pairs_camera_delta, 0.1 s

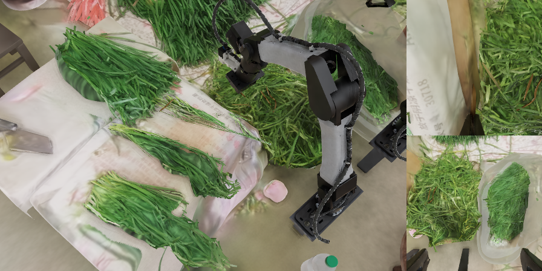R 465 -366 898, -28 9 96, 76 -58 28, 93. L 109 -149 1082, -15 33 93, 80 -52 31, 4. Camera 941, 0 -46 -89

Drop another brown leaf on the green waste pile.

R: position x=+0 y=+0 z=+0 | L: position x=+31 y=-11 z=+14 rotation rx=+2.2 ry=-6.0 rz=-5.9 grip=-4
